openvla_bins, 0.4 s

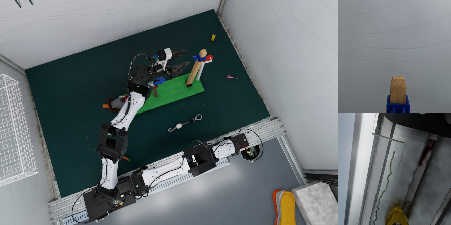R -103 315 1025, 2 24 97, -57 -80 21, 42. L 61 -216 845, 92 -37 -14, 33 91 -25, 51. Camera 1093, 0 -25 -97

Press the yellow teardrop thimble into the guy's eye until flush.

128 129 132 128 128 128 119 128 128 128 128 128 128 145
